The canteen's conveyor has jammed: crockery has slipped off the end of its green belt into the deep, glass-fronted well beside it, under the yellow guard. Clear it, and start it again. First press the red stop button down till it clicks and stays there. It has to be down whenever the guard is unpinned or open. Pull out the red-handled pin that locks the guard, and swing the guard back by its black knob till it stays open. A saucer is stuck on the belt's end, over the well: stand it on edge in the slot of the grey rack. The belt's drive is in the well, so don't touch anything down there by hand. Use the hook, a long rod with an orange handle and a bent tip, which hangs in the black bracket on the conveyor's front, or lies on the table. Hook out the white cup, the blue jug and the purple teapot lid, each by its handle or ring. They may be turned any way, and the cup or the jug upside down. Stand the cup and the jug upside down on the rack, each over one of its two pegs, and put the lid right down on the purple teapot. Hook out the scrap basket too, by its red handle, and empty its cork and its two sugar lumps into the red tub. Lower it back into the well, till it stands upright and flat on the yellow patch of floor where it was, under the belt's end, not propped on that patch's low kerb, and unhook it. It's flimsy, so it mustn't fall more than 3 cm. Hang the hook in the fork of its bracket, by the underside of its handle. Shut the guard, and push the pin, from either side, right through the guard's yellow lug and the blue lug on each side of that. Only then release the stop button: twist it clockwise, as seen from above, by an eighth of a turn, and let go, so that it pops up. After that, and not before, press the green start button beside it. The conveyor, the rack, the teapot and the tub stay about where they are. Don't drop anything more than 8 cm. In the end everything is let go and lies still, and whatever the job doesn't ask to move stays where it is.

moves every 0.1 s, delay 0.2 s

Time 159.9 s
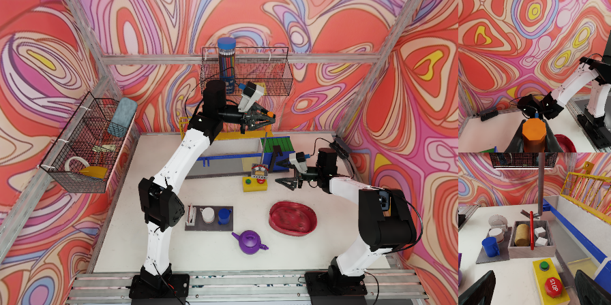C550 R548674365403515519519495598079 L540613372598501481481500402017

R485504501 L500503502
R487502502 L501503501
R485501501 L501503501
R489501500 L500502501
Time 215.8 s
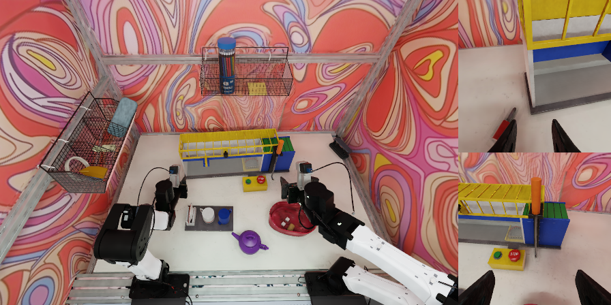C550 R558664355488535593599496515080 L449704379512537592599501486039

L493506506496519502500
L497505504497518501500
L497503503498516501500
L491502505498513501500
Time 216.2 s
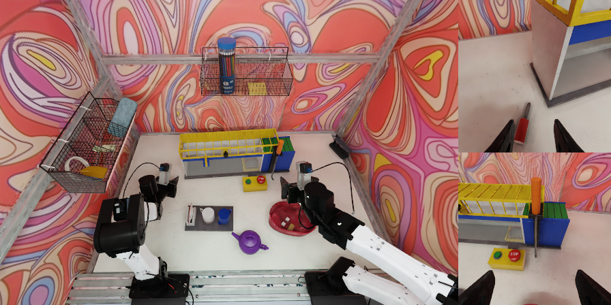C550 R558664355488535593599496515080 L441710381524545586596500473043

L491500505499511502500
L494499504500511501500
L495498504500510501500
L495498504500509501500
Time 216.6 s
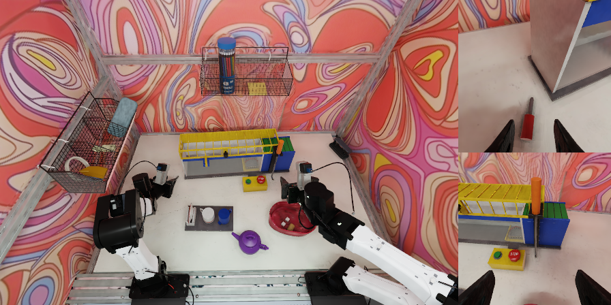C550 R558664355488535593599496515080 L438712382531549582594498466043

L495496505501508501500
L495496505501507501500
L495496504501507501500
L497495504502506500500
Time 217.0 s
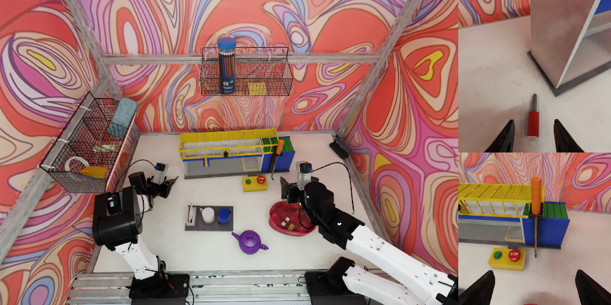C550 R558664355488535593599496515080 L435714383535552578592498460043

L499493504503505500500
L500492504503504500500
L500491504503504500500
L500491504504504500500
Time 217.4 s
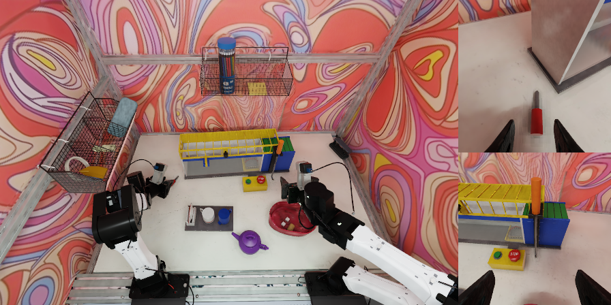C550 R558664355488535593599496515080 L434715382537553576591497458043

L500490505504503500500
L499491505504503500500
L500493504503502501500
L500496502
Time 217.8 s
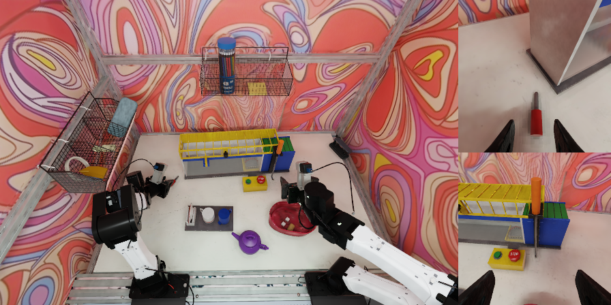C550 R558664355488535593599496515080 L434715383538553576590497457043

hold
hold
hold
L504511502
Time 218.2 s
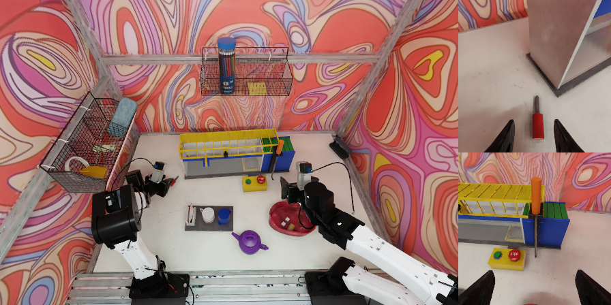C550 R558664355488535593599496515080 L434713384539551577589499455043

L508522504
L509528504499500500496
L508529502
L504522502500498500495
L502519502
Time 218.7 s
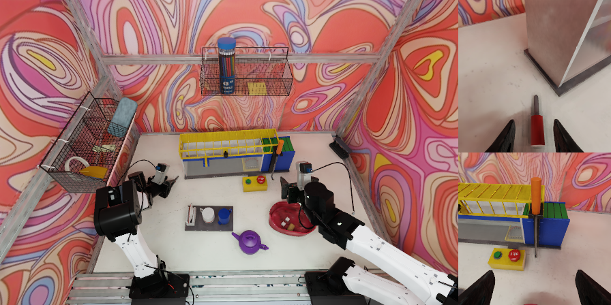C550 R558664355488535593599496515080 L436719385541551576589498454041

L501514501
L501509499
L501505498
L501505497
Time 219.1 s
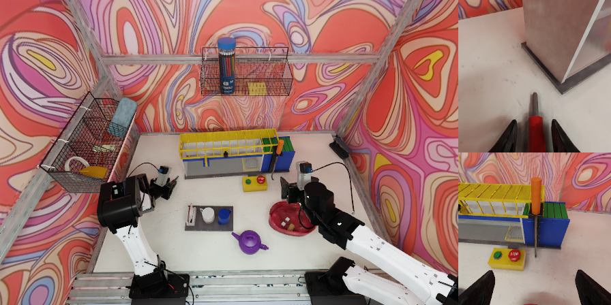C550 R558664355488535593599496515080 L436724386541550576589499454037

L501506496498498500495
L501507496497498500495
L501506497497498500492
L501504498498498500492
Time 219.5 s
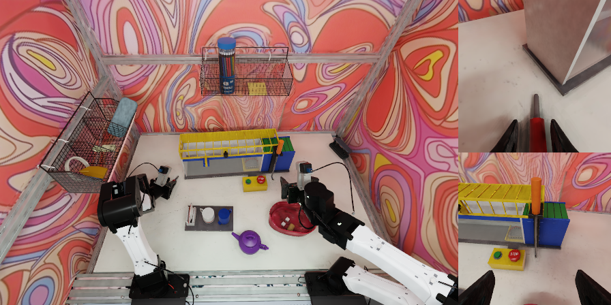C550 R558664355488535593599496515080 L436723386540550577589500454034

L500503498499499500492
L500502499499499500492
L499500500500500500492
L499500501500500500492
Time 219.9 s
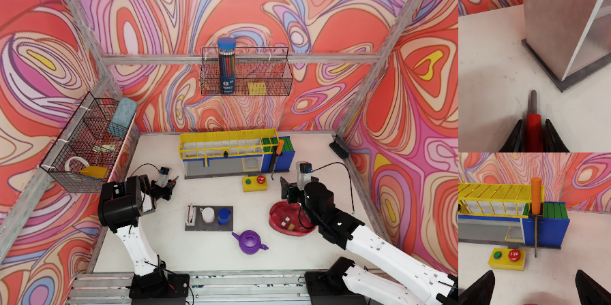C550 R558664355488535593599496515080 L437725385539551577590499455023

L500499501500500500492
L500500501500500500493
L500500500500500500495
L500499501500500500495
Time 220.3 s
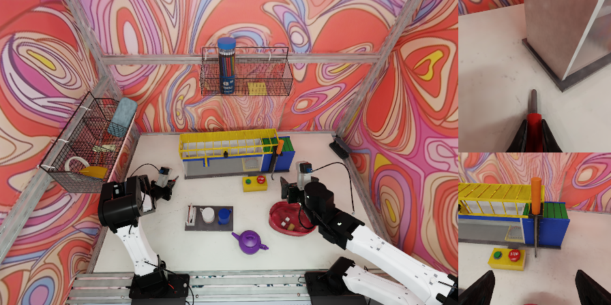C550 R558664355488535593599496515080 L437725385538551577590499456015

R485501500 L500490499502501500506
R470503501498500500500 L500480498503502501500
R458502502 L501470497504503502500
R469494504500503503500 L503469497505503502500
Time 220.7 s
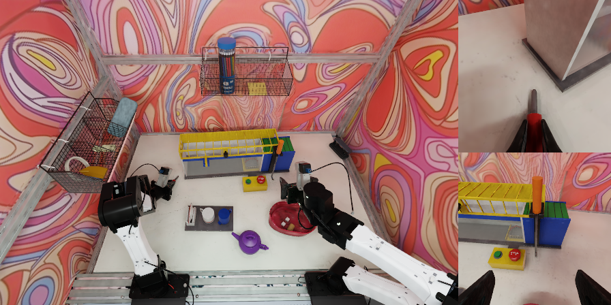C550 R556665355487536592599495516080 L437725385538551577590499456015

R472491504502505504500 L504470495508506504500
R470487505503505505500 L507477490510508505500
R460490505502504504500 L509479486511510507500
R470493505501504503500 L506479490511508506500
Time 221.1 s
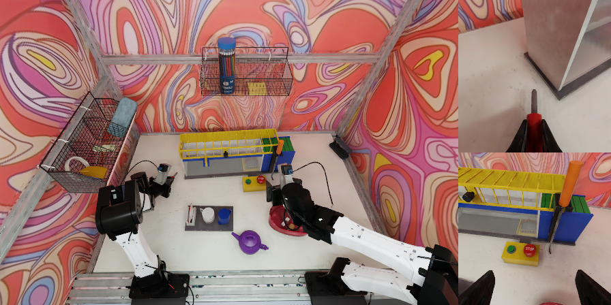C550 R545669355486540590598493518080 L436718386538549578589503455015

R470493504501504504500 L505472494515509507500
R468493504501505504500 L505469495517510508500
R459495504500504503500 L506468492518511509500
R469497503500504502500 L505471494516509508500
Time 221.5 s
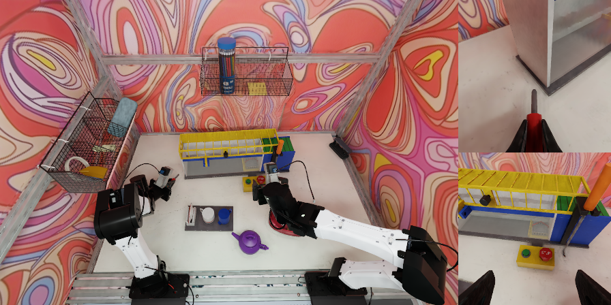C550 R532669357486541590598494518080 L439716382542546578585510449016

R472498502499504501500 L505472495516509508500
R470499501499504501500 L506474496517510508500
R461500502499503500500 L507473495518511509500
R470502501 L506475496516509508500
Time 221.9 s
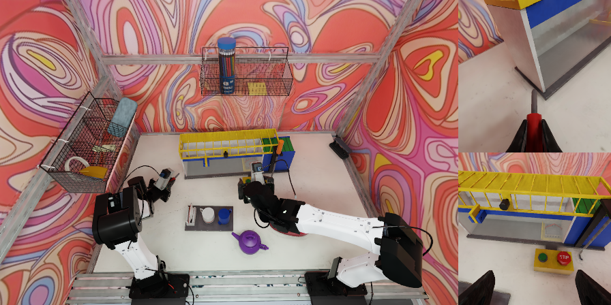C550 R519668358486541590598496517080 L440711380545540580581521445016

R472503501499503499500 L506476497516509508500
R470502501499504499500 L506476498517510508500
R460501501498503500500 L507477498518510509500
R470503500498503499500 L505481498515509508500
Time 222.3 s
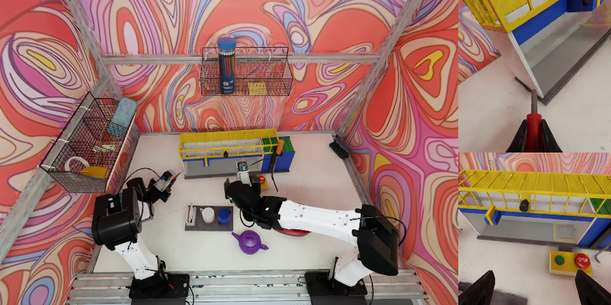C550 R508669359486542589598496517080 L441707380548534581575532442016

R472505500498503498500 L506485498515509508500
R471506500498503497500 L506487499515509508500
R461505501498503498500 L507489500515510508500
R471507498498502498500 L506491499512509507500
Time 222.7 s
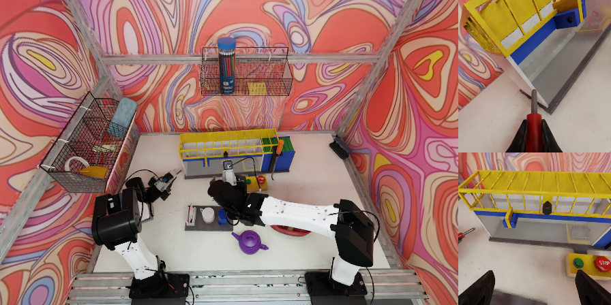C550 R496669360486544589598497517080 L443703380552526581568544442016

R473508498498502497500 L507490500513509508500
R472508499498503496500 L507488502515510508500
R462506501498503497500 L508489503516511509500
R471508498498502497500 L507489503514509507500
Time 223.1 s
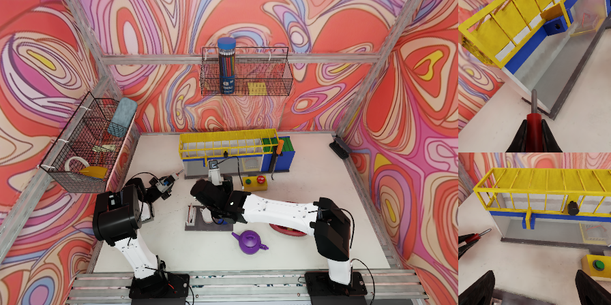C550 R485671360485546588598498518080 L444702380556522580562553442016

R489510496499502495500 L508486504518511509500
R503508496499502495500 L509484505521513511500
R504504499500503496500 L511484506524515513500
R503503499501503497500 L512484506525516514500
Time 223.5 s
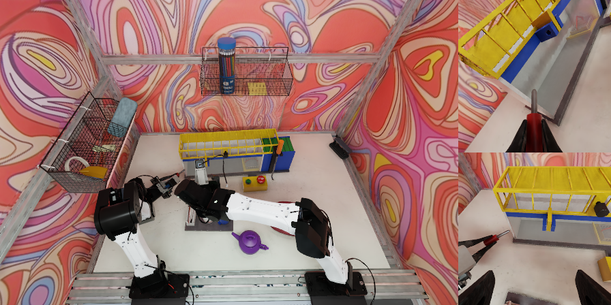C550 R474671361485547587598499518080 L446701381561517578554562444016

R502502499501502498500 L513484504526516515500
R502503499501502498500 L513485504526516515500
R501504499 L514486503526516514500
R500503499 L514487503525516514500
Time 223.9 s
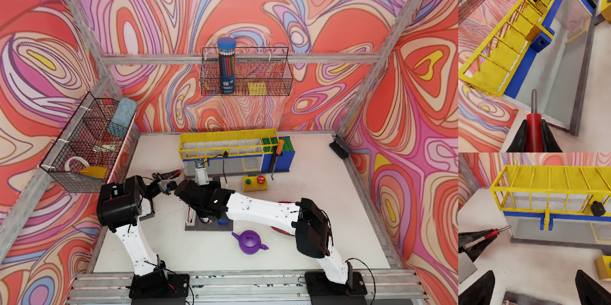C550 R475671361487547587599497517080 L448698385569508571538580454016

R500502499 L513488502525516514500
L513488502524516514500
R500498500 L513490502524516514500
R500498500 L513492502523516514500
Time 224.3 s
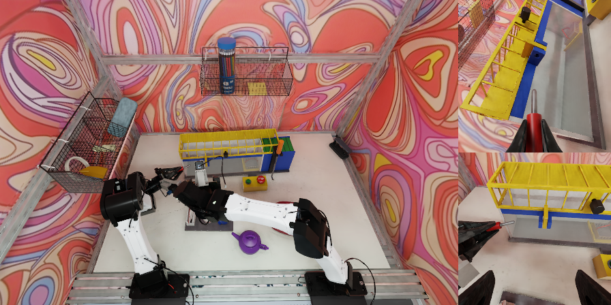C550 R475673361489547587599495516080 L451695387577503563523592467016

L515494501520515513500
L516496501517512511500
L516499501512510508500
L511500500507507505500
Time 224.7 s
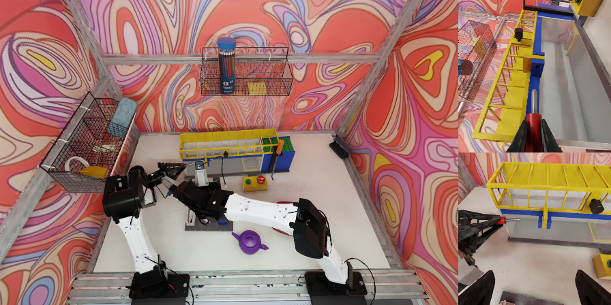C550 R475673361489547587599495515080 L456691389586500551505599491016

L508501501503504503500
L507502502
L509501502
L510499503
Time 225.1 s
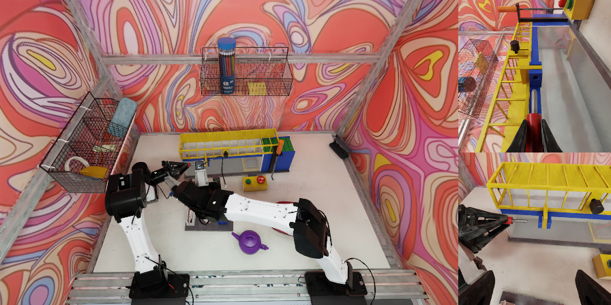C550 R475673361489547587599495515080 L459690389589501545500600499016

L510499504
L506498504
L502498505
L499498504
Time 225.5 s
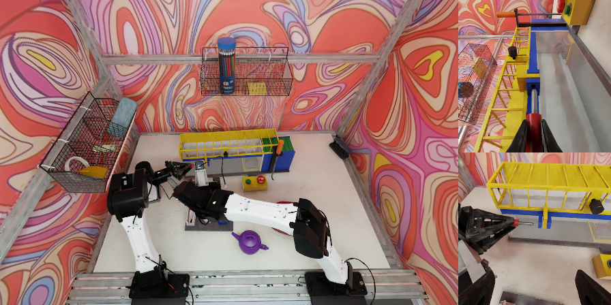C550 R475673361489547587599495515080 L463691388590501543499600499016

L499498504
L499498504
L499498504
L499497503
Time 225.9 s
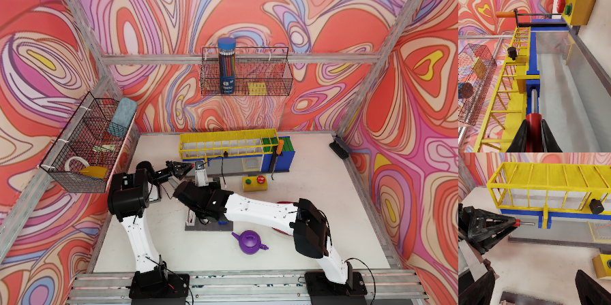C550 R475673361489547587599495515080 L463691388590501543499600499016

L499497502
L500497501
L500497500
L500496500
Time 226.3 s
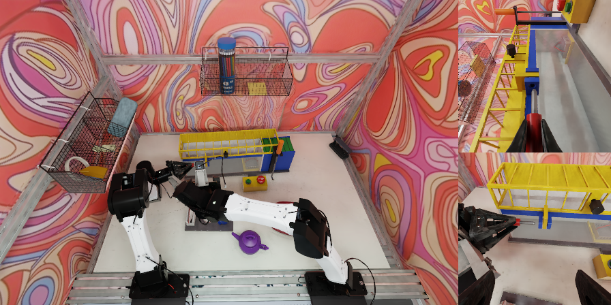C550 R475673361489547587599495515080 L463692389590502544499600498016

L500496500
L500496500
L500496500
L500497499
L500497499
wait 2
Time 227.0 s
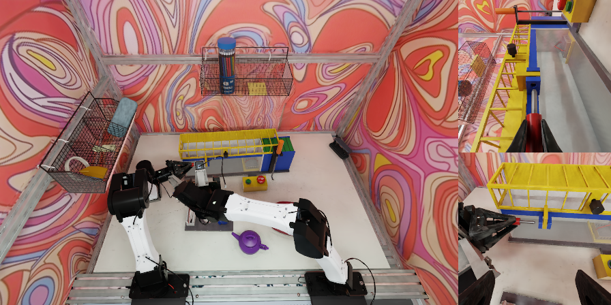C550 R475673361489547587599496515080 L463691389590502544499600498016

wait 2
L504501500
L508501500
L511501500
L512501501
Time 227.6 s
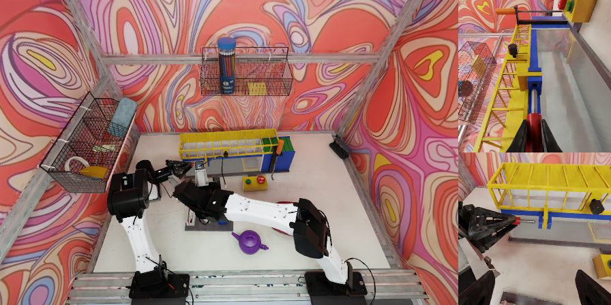C550 R475673361489547587599496515080 L463690389590501544499600499016

L512501501
L514501501
L516500500
L515500500
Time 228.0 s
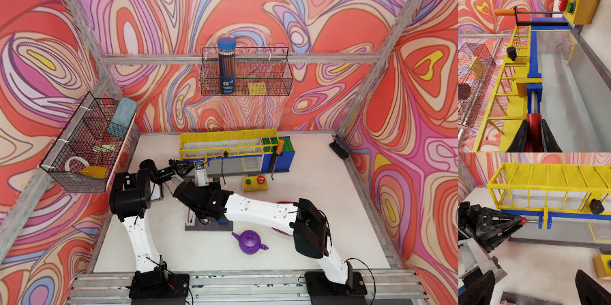C550 R475673361489547587599496515080 L467691390590502543499600498016

L511500500
L509500500
L509500499
L509500499
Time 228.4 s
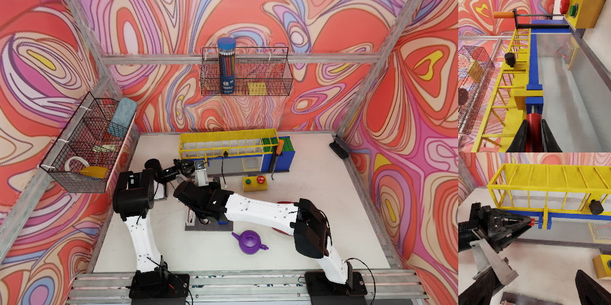C550 R475672361488547587599496515080 L471691390590502543499600498016

L508500500
L505500499
L504500499
L504500499
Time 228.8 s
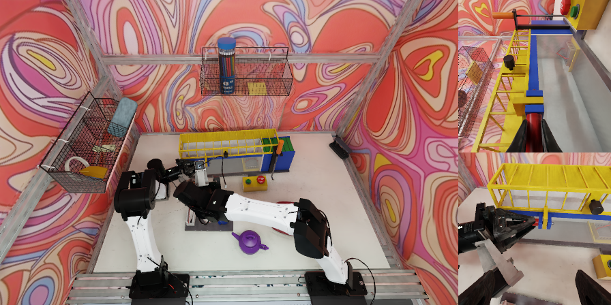C550 R475673361489547587599496515080 L473691390590502543499600498016

L504500499
L504500499
L504500499
L504500500
L503500500
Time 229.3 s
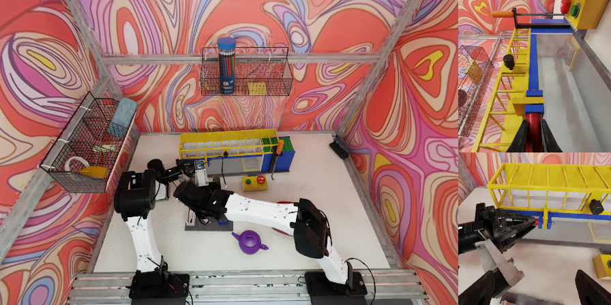C550 R475673361488547587599496515080 L473691390590502544499600498016

L503500500
L503500500
L503500500
L503500500
L503500500
L503500500
R513506505498497499500 L503500500501500499521
R526511510496494497500 L503500500501500500521
R535514514494492497500 L501501499500500499514
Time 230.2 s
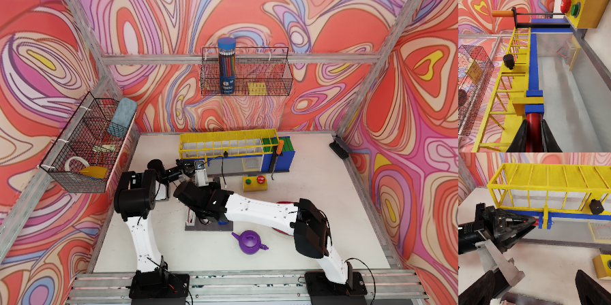C550 R475673360488547587599496516080 L474691390590502544499600499019

R527505517496493500500 L491504501
R524504517496492501495 L492504500
R523508514495490500495 L493506500497499499500
R529514514494488498500 L494506500497500500500
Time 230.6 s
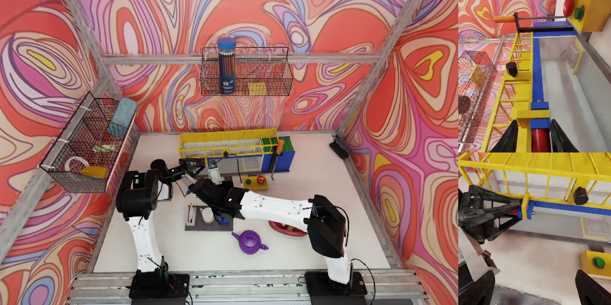C550 R487678363486554583597492521079 L477689390590500543499600502036

R521510512495490499500 L497507499
R522509513495490500500 L492507497
R522510512495489500500 L485506496
R529515513494487498500 L480505494
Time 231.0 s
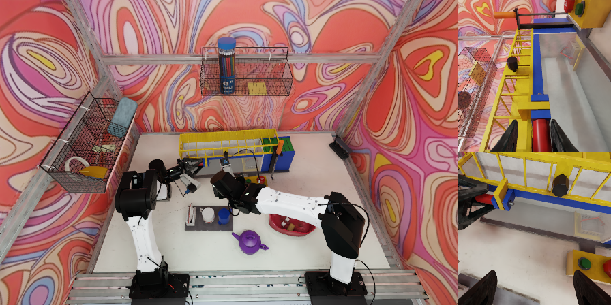C550 R497682366481559578595491529075 L475689390590500544499600501036

R522510512495490499500 L485505494
R521510512496489499495 L486505490
R522511511495488499495 L486504486
R529515511494486498494 L481503483
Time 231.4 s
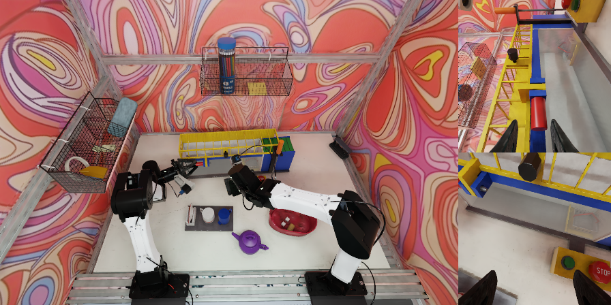C550 R507686369477565573593491536075 L469690390589501546499600500036

R523511512495489499500 L485500486
R522511511495489499494 L488497481
R522512509495487499500 L489495475502503500500
R527515509494486498500 L487495470502502500500
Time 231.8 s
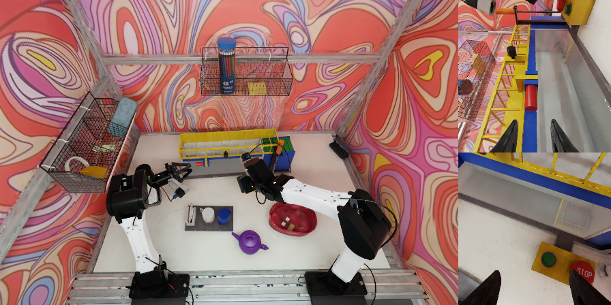C550 R519691373473570566589492545067 L462692386589501546500600497036

R525513509495489498500 L489490476504502501500
R520511507496489498500 L495487486505503502500
R515512503495489498500 L501487493505503502500
R515513502495490498500 L502489496504503502500
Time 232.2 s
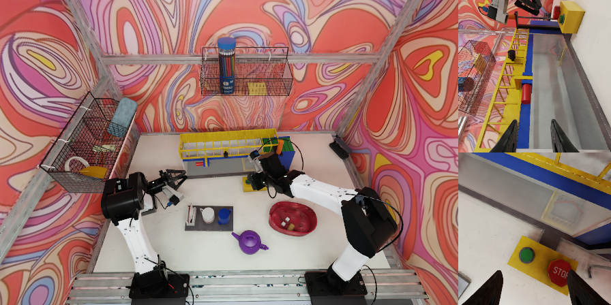C550 R527694377470574561586493551064 L458694379588501547501600494036

R515513502495492499500 L502492497503502501500
R513513501495493499500 L502493498503502501500
R510513500495494499500 L501493498503501501500
R508513499495494498500 L501494499
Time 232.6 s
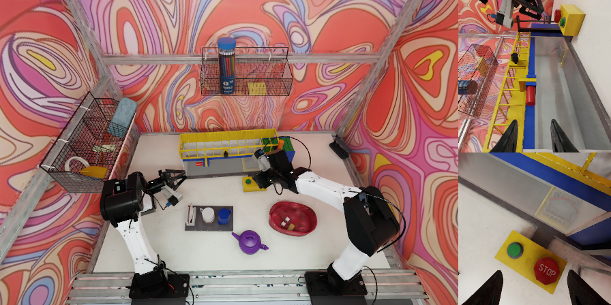C550 R532695378466575557581493558064 L458692378589501545501600496036

R507513499495495498500 L501495499
R508513500495496498500 L501497500
R508513502495496499500 L500500500
R506512502496497499500
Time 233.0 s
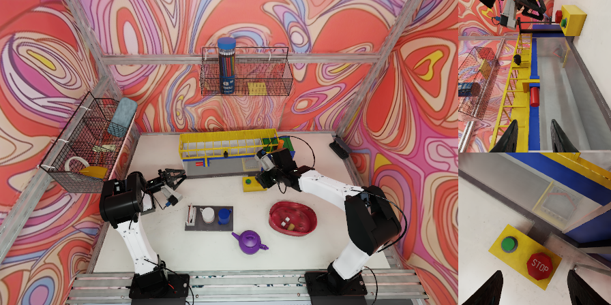C550 R536696378465577553579494561064 L458691378590501544500600499036

R503511502496497500500
R500511501496498500500
R500511501496498500500
R500511501496499500500
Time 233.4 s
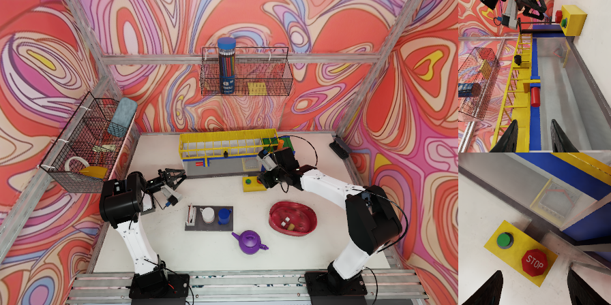C550 R538697378464577552577494563064 L458690378590501544500600499036

R500511502497499500500
R500509502
R500504502
R499499502
